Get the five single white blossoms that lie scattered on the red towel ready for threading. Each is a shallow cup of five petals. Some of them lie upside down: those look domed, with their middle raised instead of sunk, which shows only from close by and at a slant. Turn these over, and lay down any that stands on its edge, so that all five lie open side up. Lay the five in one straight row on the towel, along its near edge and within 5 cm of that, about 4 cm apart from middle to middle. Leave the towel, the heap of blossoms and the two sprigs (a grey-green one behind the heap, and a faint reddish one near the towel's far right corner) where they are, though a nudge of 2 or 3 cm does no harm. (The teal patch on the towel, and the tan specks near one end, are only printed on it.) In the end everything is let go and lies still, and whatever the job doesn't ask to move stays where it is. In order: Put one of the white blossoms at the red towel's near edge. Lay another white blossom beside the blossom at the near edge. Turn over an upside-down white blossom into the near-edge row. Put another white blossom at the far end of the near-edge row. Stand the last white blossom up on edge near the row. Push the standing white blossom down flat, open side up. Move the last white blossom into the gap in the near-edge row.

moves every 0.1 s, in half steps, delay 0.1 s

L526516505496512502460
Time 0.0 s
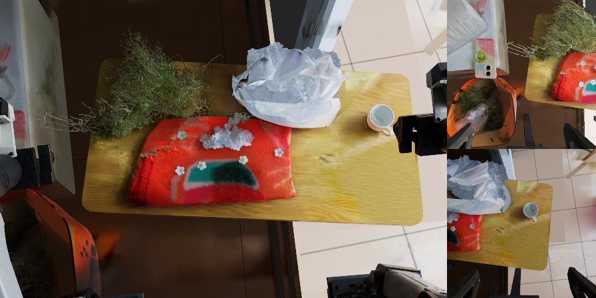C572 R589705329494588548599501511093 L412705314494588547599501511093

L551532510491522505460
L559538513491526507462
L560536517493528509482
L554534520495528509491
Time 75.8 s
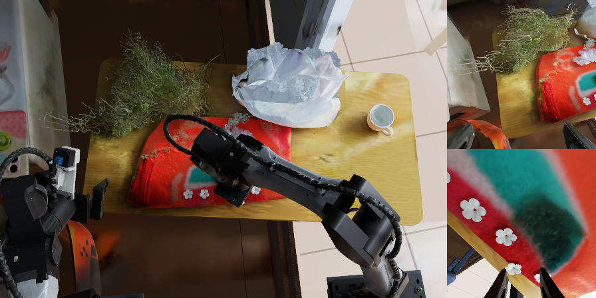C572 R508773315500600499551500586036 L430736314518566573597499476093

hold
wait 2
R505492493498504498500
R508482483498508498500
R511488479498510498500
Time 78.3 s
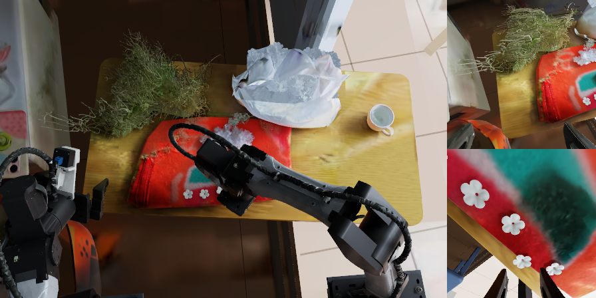C572 R510773310500600499557500582036 L430736314518566573597499476093

R500518498
R498518500
R498516500
R498514500
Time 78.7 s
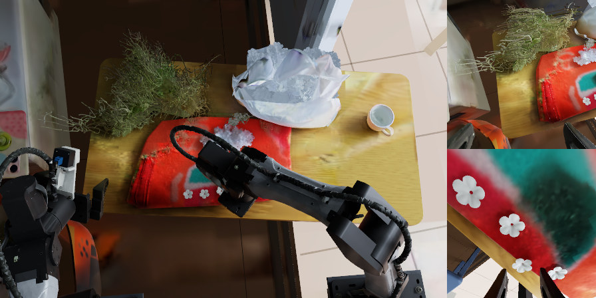C572 R511775309500600500557500582036 L430736314518566573597499476093

R498512500
R498508500
R500508500
R500508498
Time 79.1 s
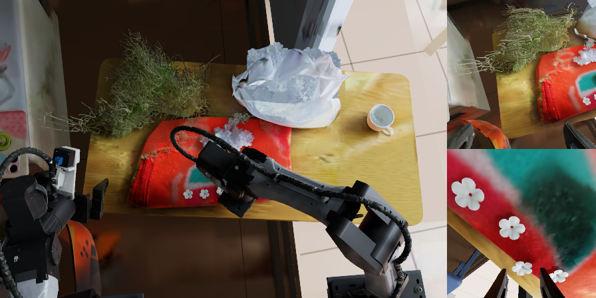C572 R510776310499600500557500582036 L430736314518566573597499476093

R500508498
R500508498
R500508498
R500508498
R500508498
R500508498
R500508498
R500506500
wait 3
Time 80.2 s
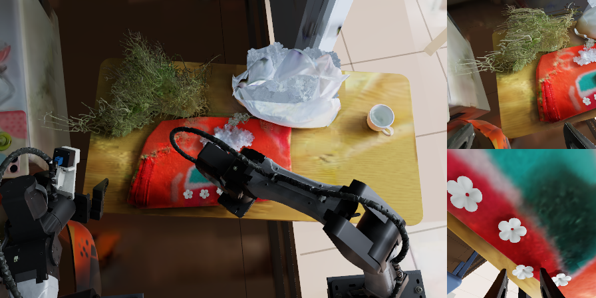C572 R510777309500600499557500582036 L430736314518566573597499476093

hold
R500502500
R500506500
R500508500
R500512500
R502514498
R504516498
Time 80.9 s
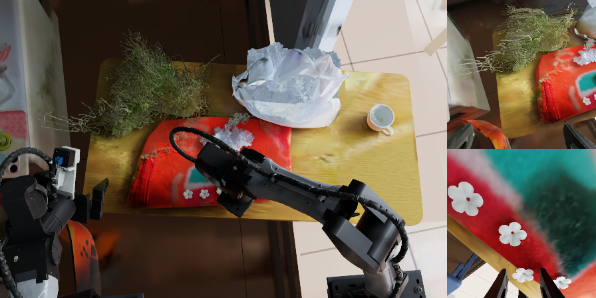C572 R510777310499600500557500582036 L430736314518566573597499476093

R504514496
R504516496
R500500500
R500500500500500500500
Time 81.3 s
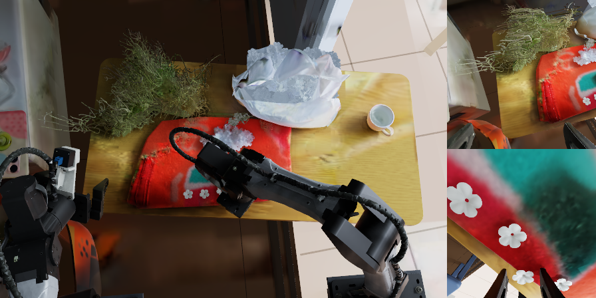C572 R510778310499600500557500582036 L430736314518566573597499476093

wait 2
R500500500500500500474
R500500500500500500474
R498500498500500502486
hold
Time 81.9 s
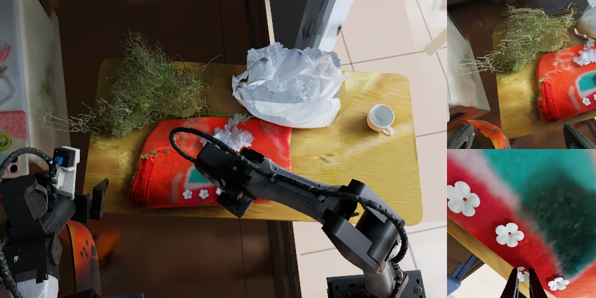C572 R510777310500600500557500582014 L430736314518566573597499476093

hold
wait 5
R500486498498502500500
R500470498498506500500
R499460510498510498500
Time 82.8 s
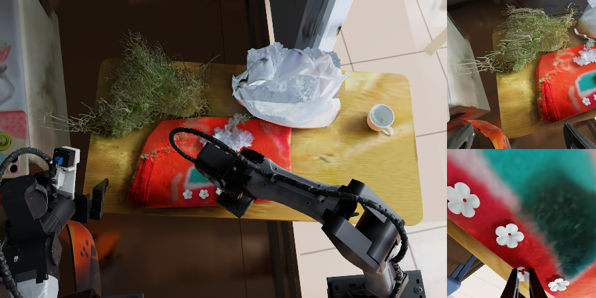C572 R510778310499600501558500582014 L430736314518566573597499476093

R496452520498512498500
R493464527498512498500
R497484524498510498500
R506504519496510496500
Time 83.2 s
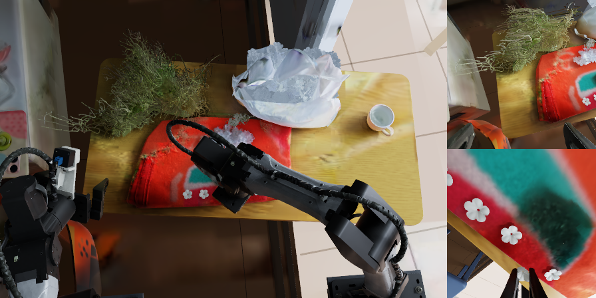C572 R507773312498600501561500580014 L430736314518566573597499476093

R508508517497510494500
R502500516498508498500
R498498514
R498500514
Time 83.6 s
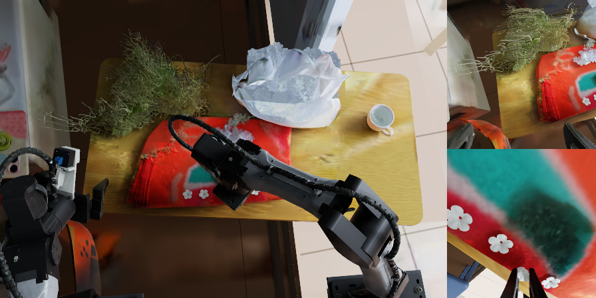C572 R508776313501600499564500577014 L430736314518566573597499476093

R497500512
R497500512
R499498510
R499496510
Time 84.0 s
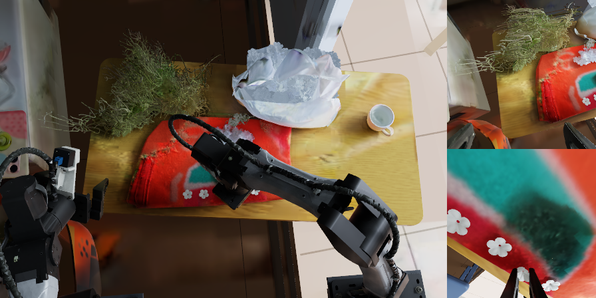C572 R508776314500600499564500577014 L430736314518566573597499476093

R501496508
R501496508
R501496508
R499496506
R498494504
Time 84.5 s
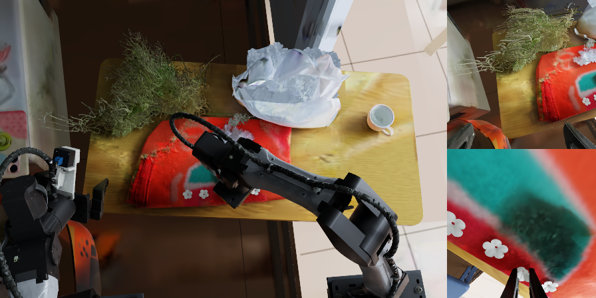C572 R508777314500600499565500576014 L430736314518566573597499476093

R498494502
R500496500
hold
hold
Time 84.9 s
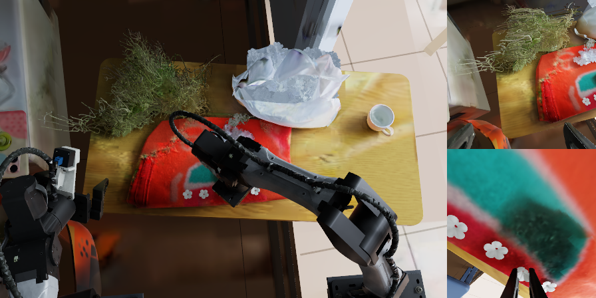C572 R508776315500600500565500576014 L430736314518566573597499476093

hold
hold
hold
R498498500500500500523
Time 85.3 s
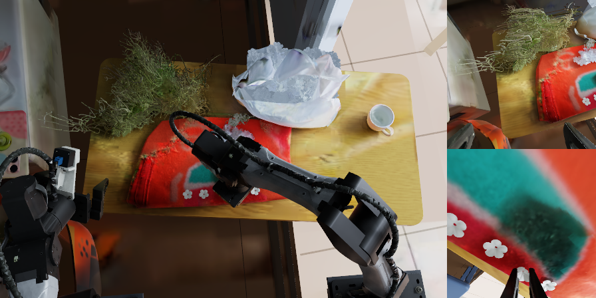C572 R508776315500600499565500576014 L430736314518566573597499476093

R498498500500498500523
R500500500500500500513
hold
hold
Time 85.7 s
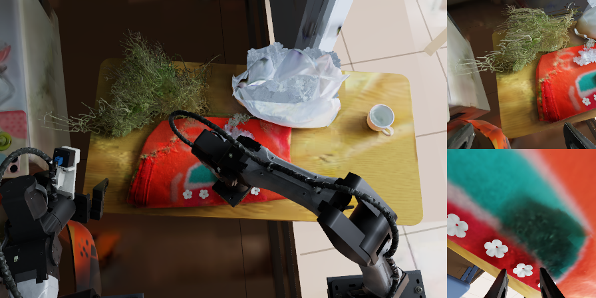C572 R508776315500600500565500576035 L430736314518566573597499476093

hold
R500486498
R500470498
R512442501
R526422505
R551410508502498500540
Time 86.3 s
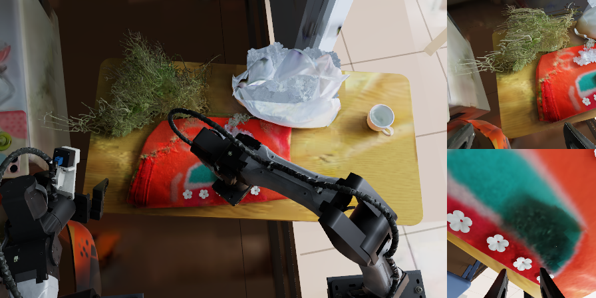C572 R508773315501600499565500576035 L430736314518566573597499476093

R569400510502498502540
R585396512504496502539
R597402512502496502519
R588426504502494500510
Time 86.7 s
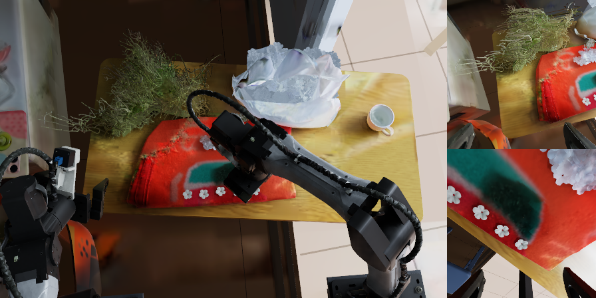C572 R518760318500600499567500574088 L430736314518566573597499476093

R573452497500492498500
R556474490498492498500
R544486489498492498500
R535486490498494498500
